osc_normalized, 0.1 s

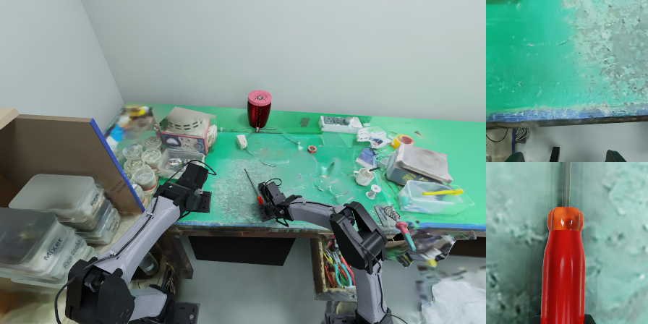R 399 -11 17, 47 19 -86, 42 -91 3, 25. L 316 241 183, 50 0 -87, 0 -100 0, 54. Camera -105 77 868, 67 2 -74, 6 -100 3

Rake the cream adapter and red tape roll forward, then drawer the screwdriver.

[0.117, 0.043, 0.103, -0.027, -0.125, 0.066, 1.00, 0.000, 0.000, 0.000, 0.000, 0.000, 0.000, -0.19]
